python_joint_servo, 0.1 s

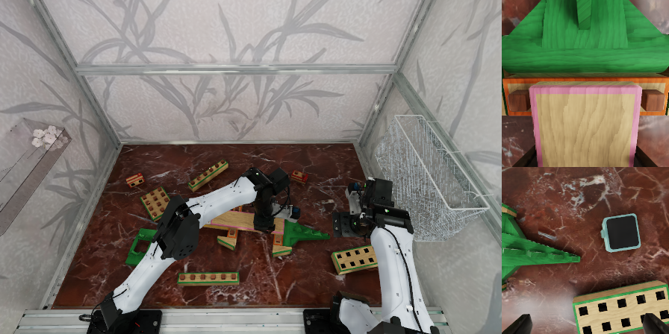R joints -14 59 52 -59 -5 -13, 230 -347 171, 42 0 -91, 0 -100 0, 82. L joints -52 143 130 -69 8 45, 298 -117 56, -3 -20 -98, -99 14 0, 63. Camera -130 -57 876, 64 0 -77, 0 -100 -1
right.servo_j([-0.248, 1.032, 0.910, -1.029, -0.093, -0.224])
right.gripper.move(0.082)
left.servo_j([-0.905, 2.494, 2.262, -1.200, 0.144, 0.794])
left.gripper.move(0.063)

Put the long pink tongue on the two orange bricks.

left.servo_j([-0.907, 2.479, 2.256, -1.199, 0.140, 0.796])
left.gripper.move(0.022)
